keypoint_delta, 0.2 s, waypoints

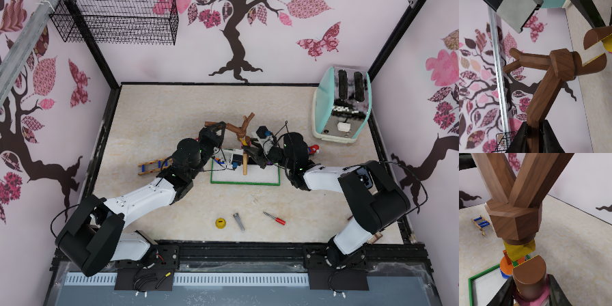R 67 782 470, -81 27 52, 54 1 84, 35. L -20 678 473, 51 8 86, -16 99 0, 16. Camera 918, 0 87 49, 100 0 0

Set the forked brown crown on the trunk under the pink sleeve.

R501500501501499502495500495 L508511500503485499499517499
